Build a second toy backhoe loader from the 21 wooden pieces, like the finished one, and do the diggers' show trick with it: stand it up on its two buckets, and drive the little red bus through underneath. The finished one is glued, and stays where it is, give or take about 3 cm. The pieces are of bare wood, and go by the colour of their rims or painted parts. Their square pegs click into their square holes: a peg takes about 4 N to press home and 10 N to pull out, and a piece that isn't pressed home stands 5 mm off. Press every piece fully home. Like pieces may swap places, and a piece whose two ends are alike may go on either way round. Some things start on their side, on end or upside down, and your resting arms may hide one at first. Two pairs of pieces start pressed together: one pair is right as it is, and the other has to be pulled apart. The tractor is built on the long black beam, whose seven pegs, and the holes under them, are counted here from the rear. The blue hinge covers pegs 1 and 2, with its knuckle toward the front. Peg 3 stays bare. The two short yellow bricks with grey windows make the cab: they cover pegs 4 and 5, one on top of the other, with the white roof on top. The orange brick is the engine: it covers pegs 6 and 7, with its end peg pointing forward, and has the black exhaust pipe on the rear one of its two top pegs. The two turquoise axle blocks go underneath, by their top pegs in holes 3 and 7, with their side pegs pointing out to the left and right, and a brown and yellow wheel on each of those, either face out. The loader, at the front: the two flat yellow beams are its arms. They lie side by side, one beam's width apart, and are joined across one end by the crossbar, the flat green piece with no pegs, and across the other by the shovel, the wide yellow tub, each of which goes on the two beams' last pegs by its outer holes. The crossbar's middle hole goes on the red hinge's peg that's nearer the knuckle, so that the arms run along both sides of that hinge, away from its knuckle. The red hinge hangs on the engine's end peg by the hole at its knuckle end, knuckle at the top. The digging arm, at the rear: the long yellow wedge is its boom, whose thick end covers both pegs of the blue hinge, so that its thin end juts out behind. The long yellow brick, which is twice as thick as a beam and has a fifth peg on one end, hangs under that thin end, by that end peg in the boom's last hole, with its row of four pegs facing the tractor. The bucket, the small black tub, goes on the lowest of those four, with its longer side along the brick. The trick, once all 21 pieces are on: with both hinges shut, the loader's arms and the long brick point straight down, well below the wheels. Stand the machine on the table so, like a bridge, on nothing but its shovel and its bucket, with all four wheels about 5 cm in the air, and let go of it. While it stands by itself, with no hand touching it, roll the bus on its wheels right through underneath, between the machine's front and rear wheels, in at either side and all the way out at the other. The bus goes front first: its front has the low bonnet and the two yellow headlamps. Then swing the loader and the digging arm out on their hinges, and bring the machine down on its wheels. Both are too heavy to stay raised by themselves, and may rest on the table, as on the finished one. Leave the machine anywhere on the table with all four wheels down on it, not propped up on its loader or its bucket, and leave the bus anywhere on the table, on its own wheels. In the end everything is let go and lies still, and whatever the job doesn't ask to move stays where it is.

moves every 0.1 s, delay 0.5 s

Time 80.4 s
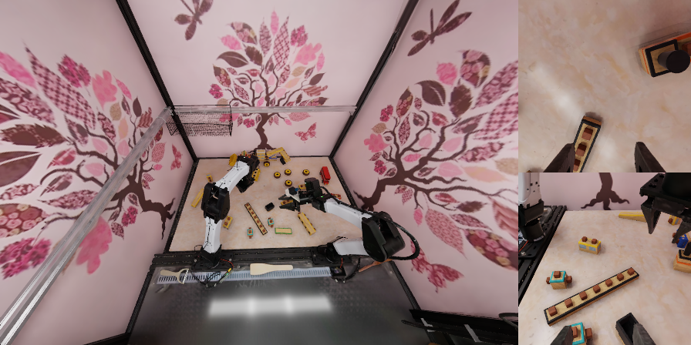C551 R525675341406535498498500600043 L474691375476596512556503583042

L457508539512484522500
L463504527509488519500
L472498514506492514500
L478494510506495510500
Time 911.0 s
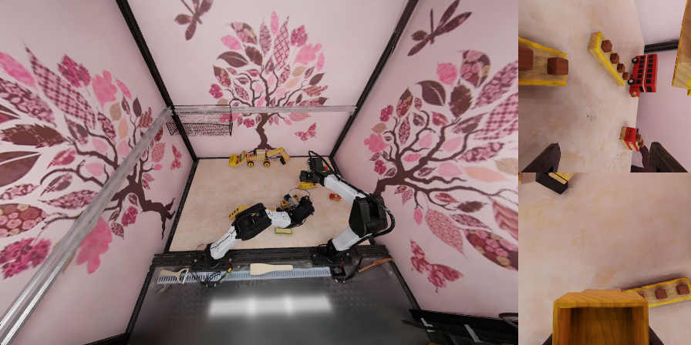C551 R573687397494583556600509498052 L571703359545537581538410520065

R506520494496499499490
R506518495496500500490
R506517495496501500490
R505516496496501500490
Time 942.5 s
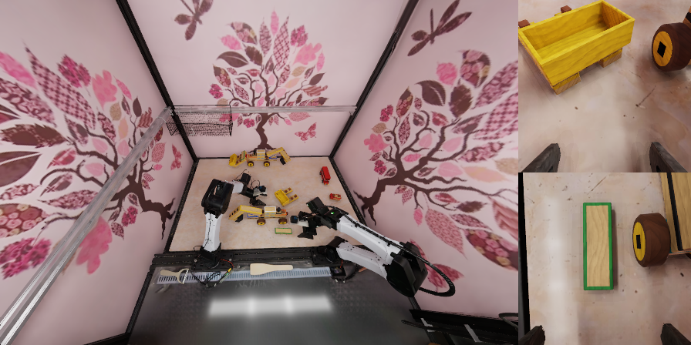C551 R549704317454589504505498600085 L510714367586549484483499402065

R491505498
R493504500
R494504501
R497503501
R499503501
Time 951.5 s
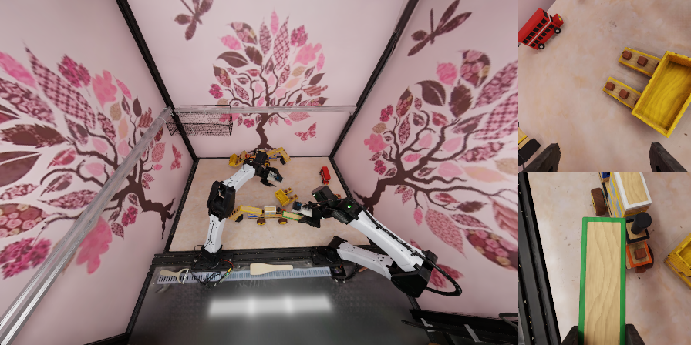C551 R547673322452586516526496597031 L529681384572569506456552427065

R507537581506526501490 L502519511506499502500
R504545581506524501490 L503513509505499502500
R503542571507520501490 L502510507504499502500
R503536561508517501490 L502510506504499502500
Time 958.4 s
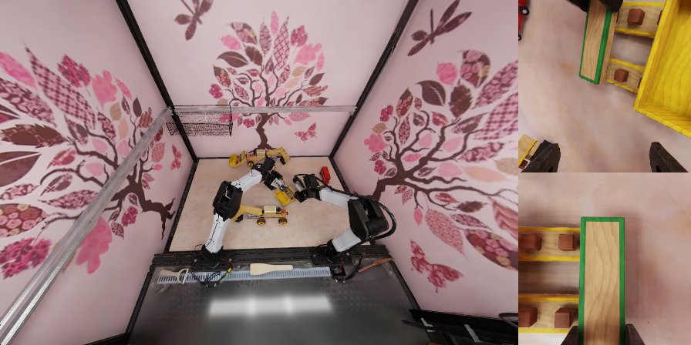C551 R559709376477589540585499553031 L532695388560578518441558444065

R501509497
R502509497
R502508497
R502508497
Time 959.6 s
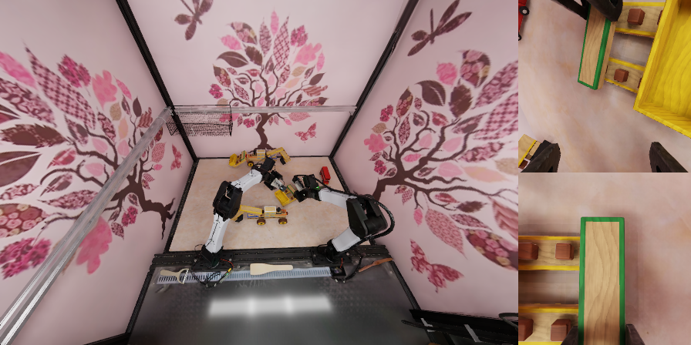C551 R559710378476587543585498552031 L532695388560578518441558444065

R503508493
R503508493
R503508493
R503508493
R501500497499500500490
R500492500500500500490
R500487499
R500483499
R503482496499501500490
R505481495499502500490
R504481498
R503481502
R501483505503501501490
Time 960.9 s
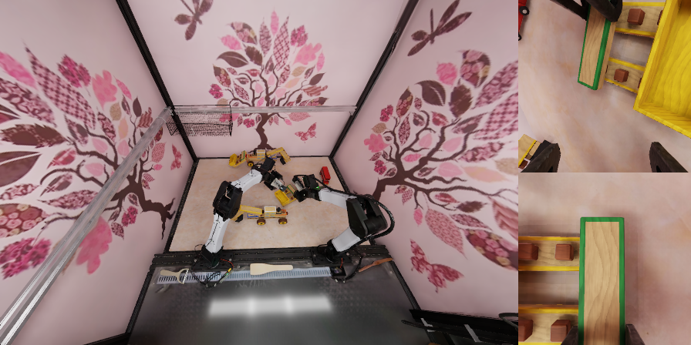C551 R559710377476588542585498552031 L532695388560578518441558444065

R501484507503501501490
R500486507504501501490
R501488507504501501490
R500489507504501501490
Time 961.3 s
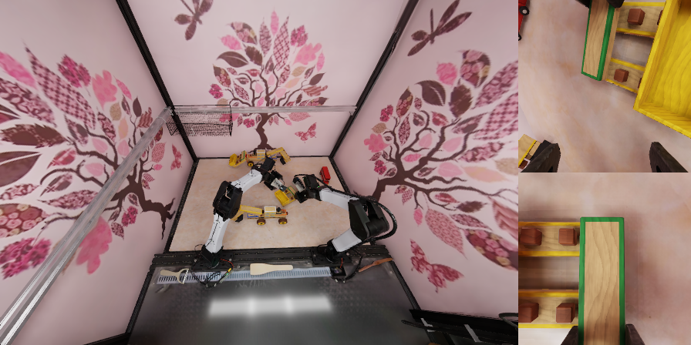C551 R560709374478590538586499552031 L532695388560578518441558444065

R501490507504501501490
R501491507504501501490
R501492507504501501490
R501493507504501501490
R501494506503501501490
R501495505503501501490
R501496505
R501496505
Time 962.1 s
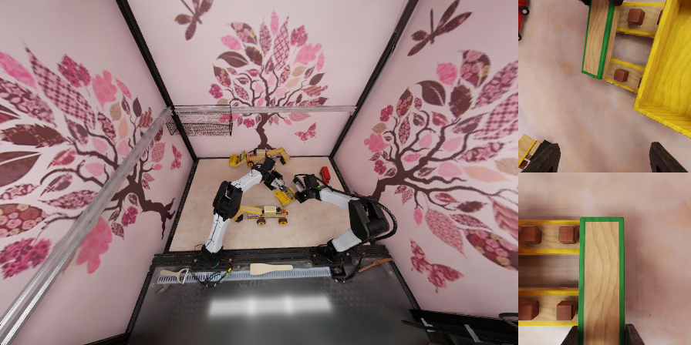C551 R560709375478590539586499552031 L532695388560578518441558444065

R501497504
R501497503
R502497503
R502497503
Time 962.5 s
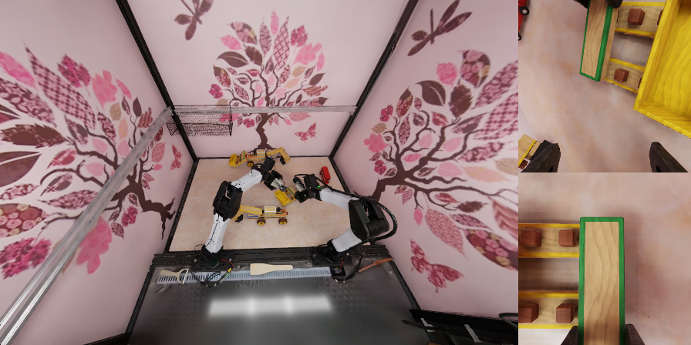C551 R560709375477589540586499552031 L532695388560578518441558444065

R502497503
R501497503
R501497503
R501497502
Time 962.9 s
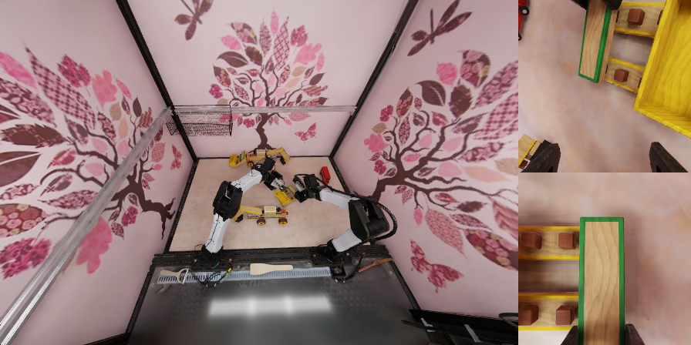C551 R560709376477589540586499551031 L532695388560578518441558444065

R501497502
R501497502
R501497502
R501497502
R501497502
R501497502
R500498501
R500498501
R501498501
R499499501
R498500501
R498502500
R499504500
R500505500
R499505501
R499505501
R499506501
R499507501
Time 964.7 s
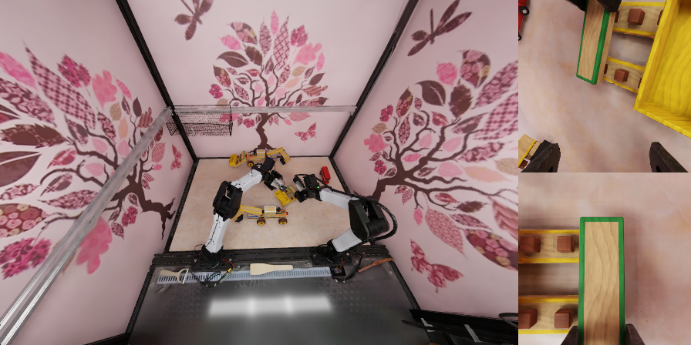C551 R560709376477588541586498551031 L532695388560578518441558444065

R499507501
R500507500
R500507498
R501507497
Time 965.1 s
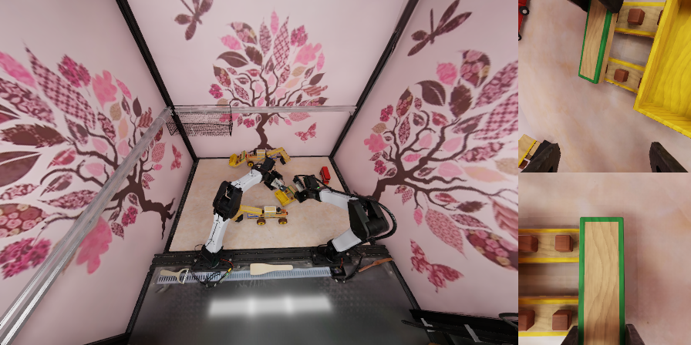C551 R560710376477588542586498551031 L532695388560578518441558444065

R501507496
R501507496
R501507496
R501508496
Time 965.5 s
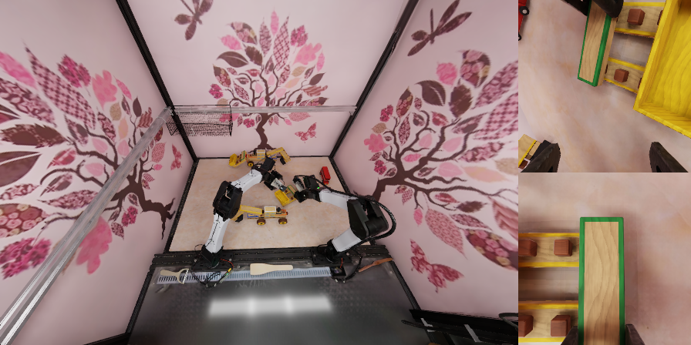C551 R559710377477587543586498551031 L532695388560578518441558444065

R501507496
R501507496
R501508496
R501508496
R501507496
R501508496
R502499498499500500490
R503491501500501500490
R502487501
R501483500
R501481498499500500490
R501480498499500500490
R500482500
R500485501
R500488502
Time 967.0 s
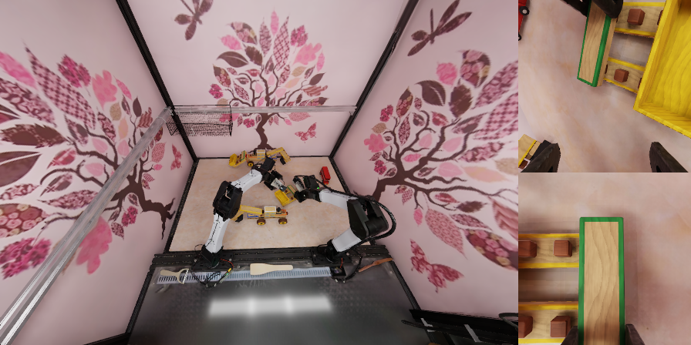C551 R560710377477588542586498551031 L532695388560578518441558444065

R499489504
R499490505
R499491505
R499492505
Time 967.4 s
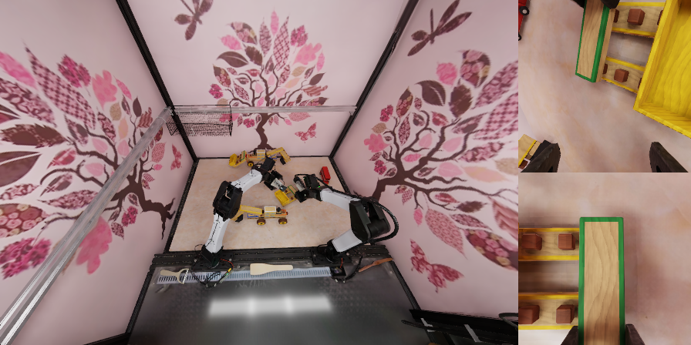C551 R560708375477589541586499551031 L532695388560578518441558444065

R499494505
R499495505
R499496505
R499497504
R500498503
R500499503
R500500502
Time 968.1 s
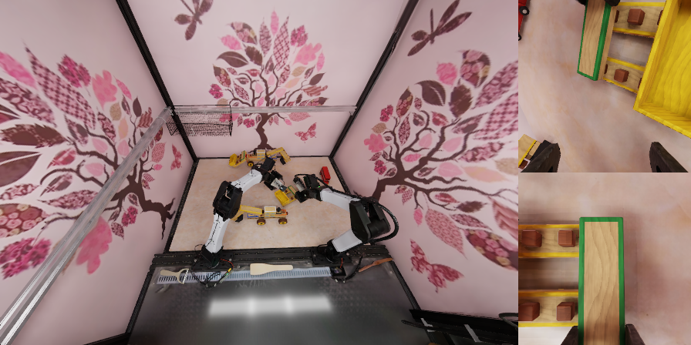C551 R560708375478589540586499551031 L532695388560578518441558444065

hold
hold
hold
hold
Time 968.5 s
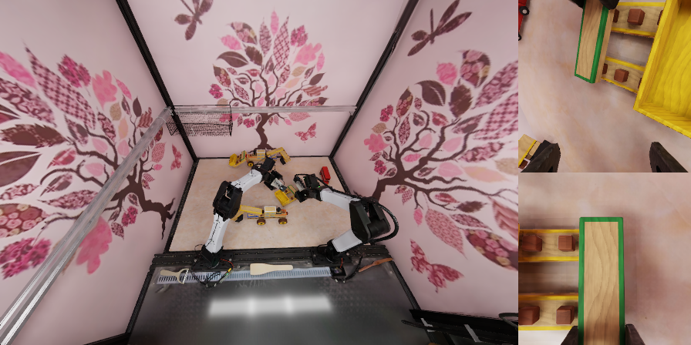C551 R560708376477588542586498551031 L532695388560578518441558444065

R499503500499499500490
R498506499
R498505499
R498503499
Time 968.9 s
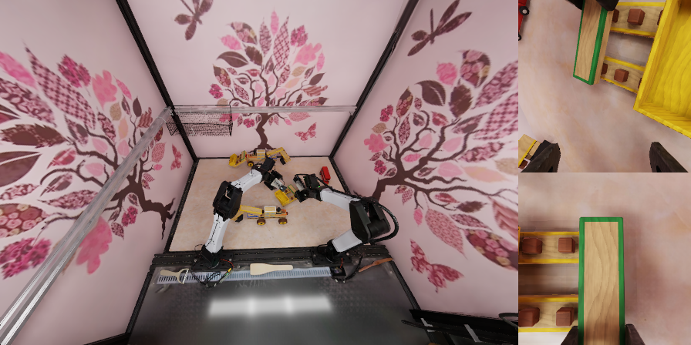C551 R560707376477588542586498551031 L532695388560578518441558444065

R498501500
R498501500
R498501500
R498501500
R498501499
R498501499
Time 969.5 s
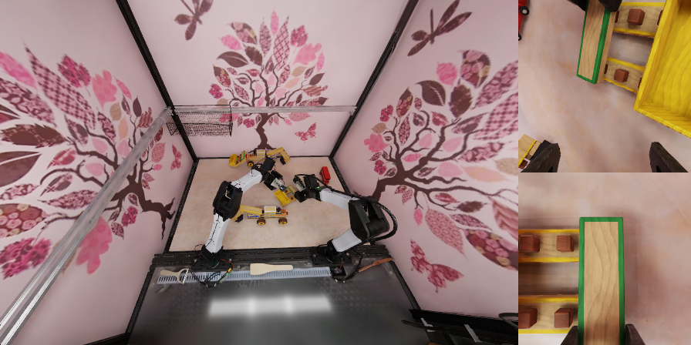C551 R560709376477588541586499551031 L532695388560578518441558444065

R498501499
R498501499
R498501499
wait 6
R501500501
R502500501
R501501501
R500502501
R501503501
R501504500
R501505500
R501505501
R501506500
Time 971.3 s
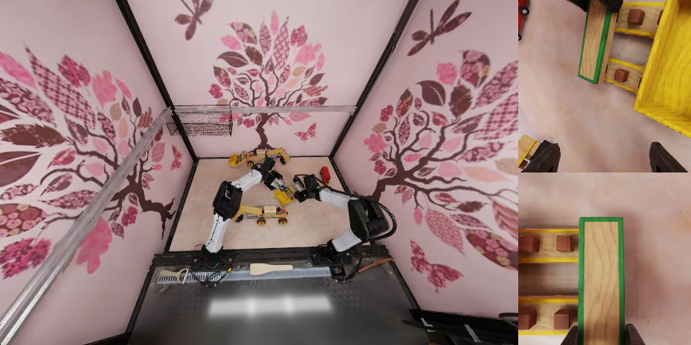C551 R560709376477588541586499551031 L532695388560578518441558444065

R501505500
R501503500
R501502500
R501502500
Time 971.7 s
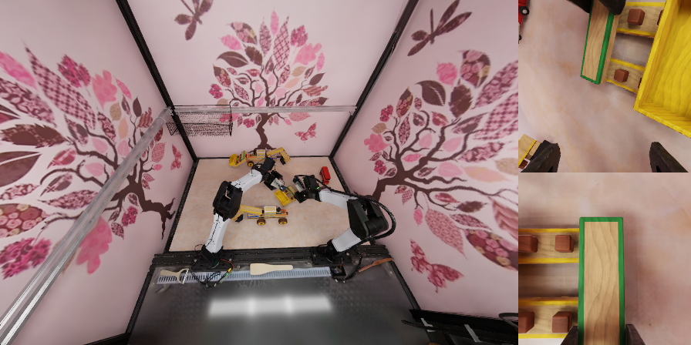C551 R559711376477588541586499551031 L532695388560578518441558444065

R501502500
R501503500
R501502500
R501502500
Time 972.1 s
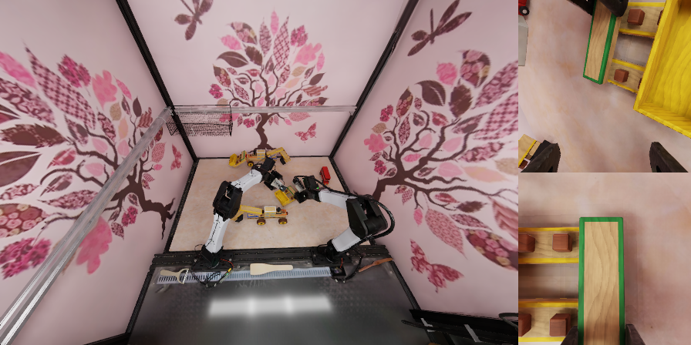C551 R559711376477588541586499551031 L532695388560578518441558444065

R501502500
R501502500
R501502500
R501502500
R501502500
R501502499
R505515491495501497490
R508528482490501495490
R513539471485501493490
R518550459479502490490
R522553452476502489490
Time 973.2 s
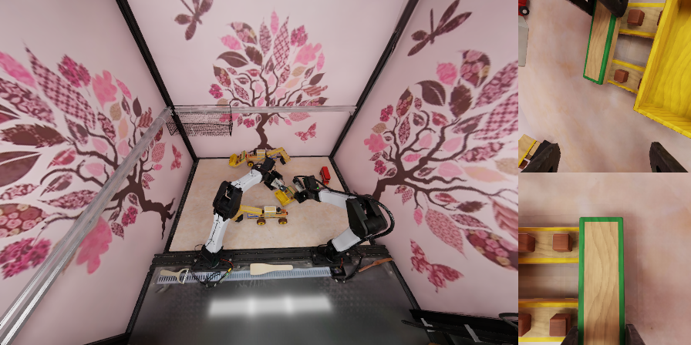C551 R559711376476588542586499551031 L532695388560578518441558444065

R524559444473502487490
R523555447474502488490
R523554447474502488490
R511524474488501494490
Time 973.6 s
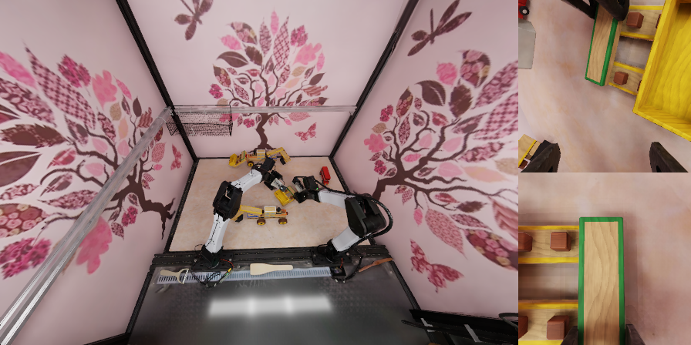C551 R559712377476587542586499551031 L532695388560578518441558444065

R499493502501500500490
R499495501
R501501498
R501501498
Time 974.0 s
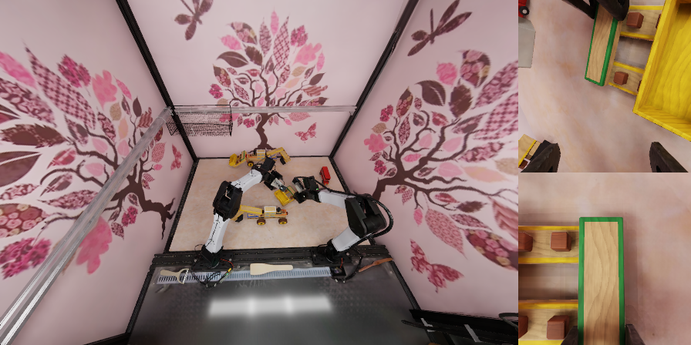C551 R559712377475587543586499552031 L532695388560578518441558444065

R501501498
R501501498
R501501498
R501501498
R502501498
R501501498
R501501498
R501501498
R501501498
R502501498
R501501498498500499514
R501501498498500499505
R501501498
R501498499
R502497499
R502497499
R502497499
R502497499
R502497499
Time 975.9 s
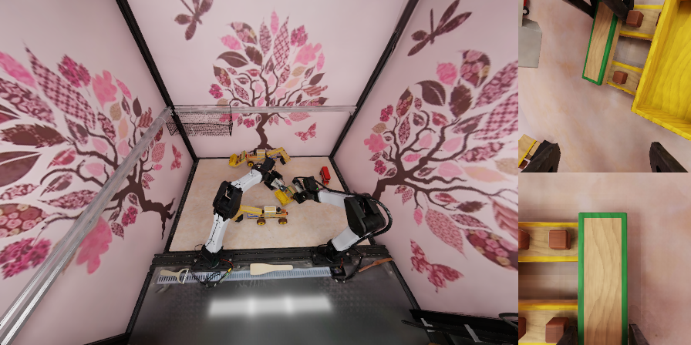C551 R559713377475588542586499552036 L532695388560578518441558444065

R503487496
R505477494
R507463490
R507451490
R514446493502498497500
R522447494501495493500
R539462505497488485500
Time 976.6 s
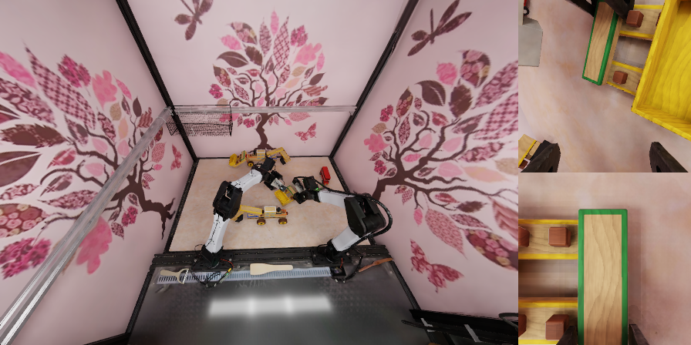C551 R560713375476589539586500552036 L532695388560578518441558444065

R552476513494482478500
R563488516490476475500
R566498513486471474500
R568503505484468476500
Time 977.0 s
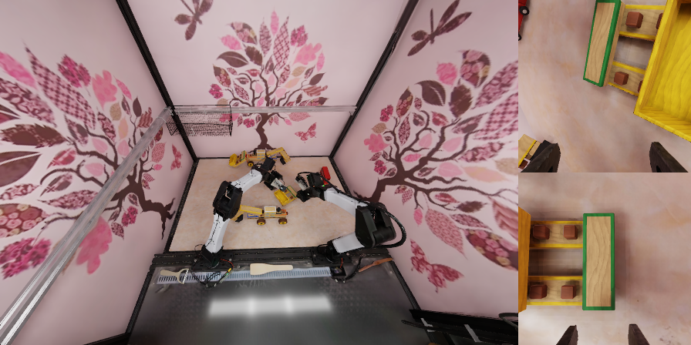C551 R563700374477589541585498552036 L532695388560578518441558444065

R568503501483465478500
R568505494482463482500
R568507489480462485500
R565507482479462489500
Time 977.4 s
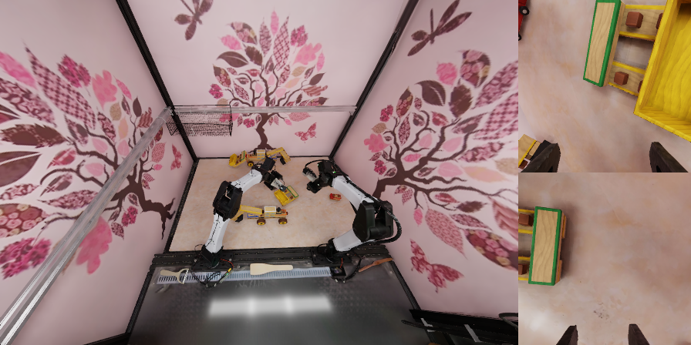C551 R582691382491594533575485565036 L532695388560578518441558444065

R561505478479463493500
R542512477483470496500
R526521479487477498500
R508525482490485499500
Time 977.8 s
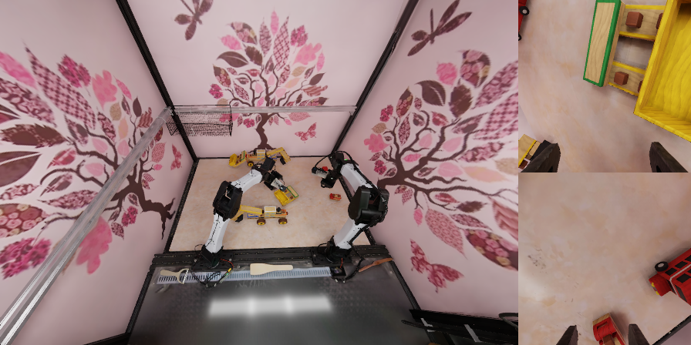C551 R605693385501598519550483585036 L532695388560578518441558444065

R501526488492490500500
R499520492494494500500
R499513495496497500500
R498508495497498500500
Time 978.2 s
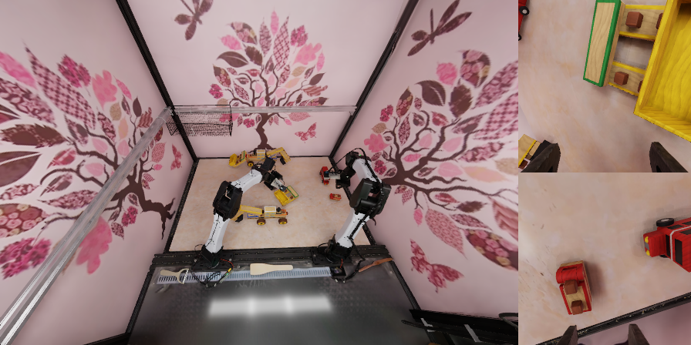C551 R624696381504600506525493597036 L532695388560578518441558444065

R498507495497499500500
R497507494497499500500
R497507493496499500500
R497507493496499500500
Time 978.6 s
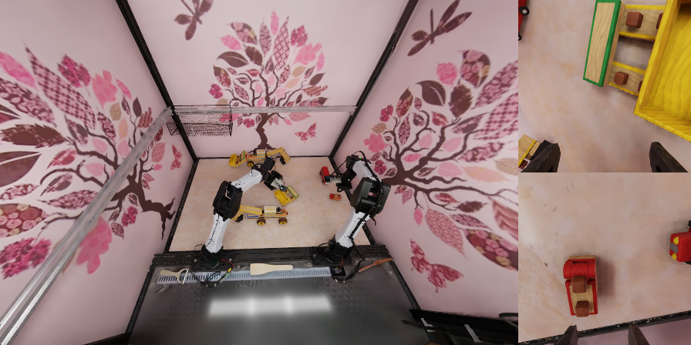C551 R624700379504600502517497598036 L532695388560578518441558444065

R497506493496499500500
R497506493496499500500
R497506493496500500500
R497506493496500500500
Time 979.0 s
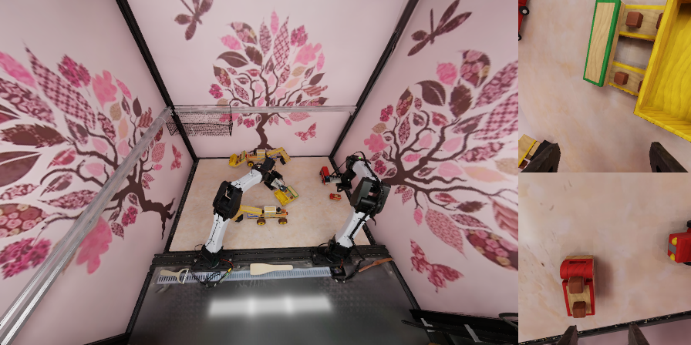C551 R624701379504600503517497599036 L532695388560578518441558444065

R497506493496500500500
R497506493496500500500
R493509489496499500532
R489511486496499500532
R489510486498499500518
R490503492
R493497498504499498500
R496494502504500498500
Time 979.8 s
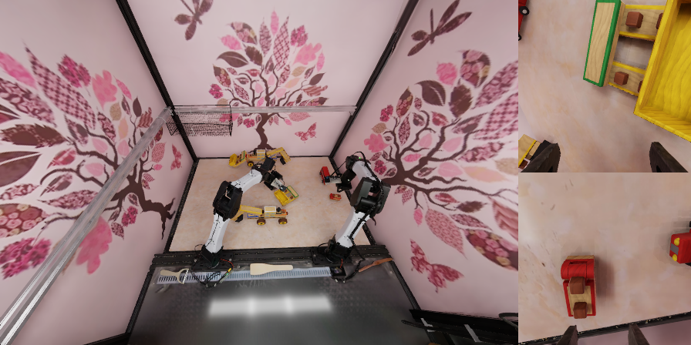C551 R624702378504600501516498599050 L532695388560578518441558444065

R497493503504500498500
R497493502503500498500
R497493501
R497492501
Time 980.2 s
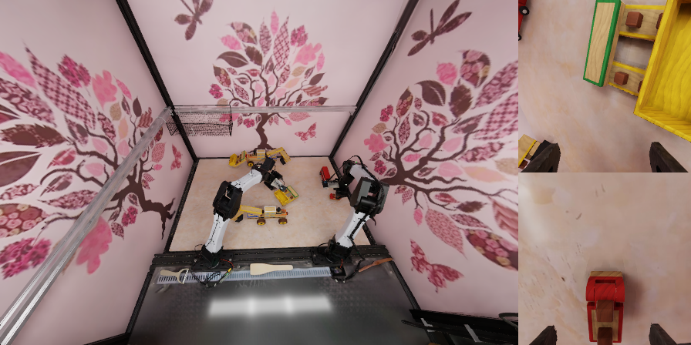C551 R621708373502600496515504599067 L532695388560578518441558444065

R497491501
R497491501
R497491500
R497491500
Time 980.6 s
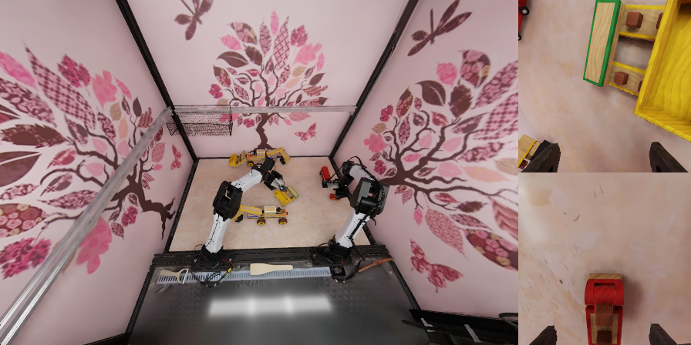C551 R621708373503600497515502599067 L532695388560578518441558444065

R497491500
R497491501
R497491500
R497492500
R497494500
R497495500
R498495500
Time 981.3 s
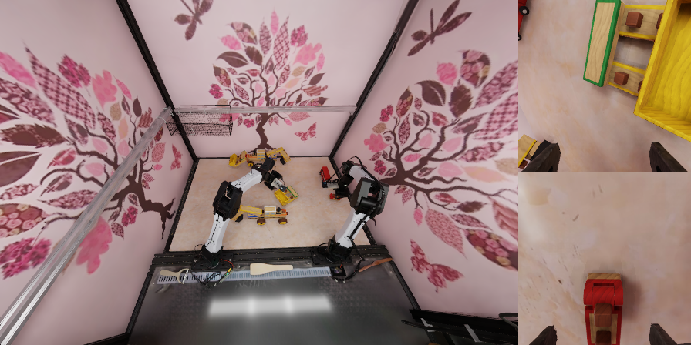C551 R622708373503600498515502599067 L532695388560578518441558444065

R498494500
R498494500
R498494500
R498495500
